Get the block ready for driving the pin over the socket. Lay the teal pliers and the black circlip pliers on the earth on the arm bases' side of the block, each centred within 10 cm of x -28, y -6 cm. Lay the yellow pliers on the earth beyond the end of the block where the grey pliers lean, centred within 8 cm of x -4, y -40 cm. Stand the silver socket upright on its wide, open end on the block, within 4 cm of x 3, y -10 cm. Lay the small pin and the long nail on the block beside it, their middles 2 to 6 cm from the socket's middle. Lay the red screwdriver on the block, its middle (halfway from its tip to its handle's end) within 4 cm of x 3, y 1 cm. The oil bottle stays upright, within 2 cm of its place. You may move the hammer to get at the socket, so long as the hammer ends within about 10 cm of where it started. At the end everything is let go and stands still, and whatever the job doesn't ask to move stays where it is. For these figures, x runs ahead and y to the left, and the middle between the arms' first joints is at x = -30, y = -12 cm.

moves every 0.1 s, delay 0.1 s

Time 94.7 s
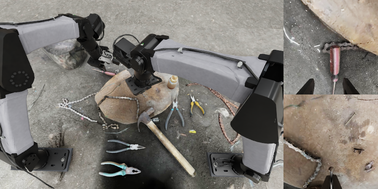C566 R499621313493599509582501557004 L456635352519598501466507406045

R487501499497471498497 L496536492492503504500
R487501499497472498497 L497530494494503503500
R486502499497472498497 L497526494494502503500
R486503498497471498497 L497525493494502503500
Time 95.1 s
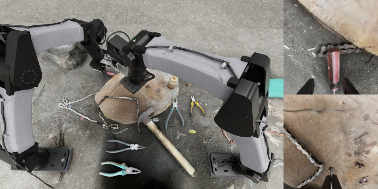C566 R493621315492599508564499577004 L456641352518598497465504406045

R487505497498471498497 L497524493494502503500
R487506498499471499497 L496523492494502503500
R487509498499474500497 L496522491494502503500
R486511499499478501497 L496521491494502503500
